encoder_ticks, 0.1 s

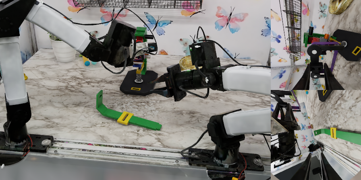R joints 33 36 16 -7 -34 84, 148 -88 153, 29 88 -37, -27 -29 -92, 23. L joints -60 92 52 16 -55 58, 328 21 202, 97 -5 -24, -24 -18 -95, 30. Camera -722 -154 617, 87 12 -48, 14 -99 0
2421,2458,2227,1970,1660,3007,23,1364,3096,2636,2229,1425,2712,30

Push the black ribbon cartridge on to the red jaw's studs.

2421,2458,2227,1970,1662,3007,23,1373,3119,2660,2273,1460,2836,18
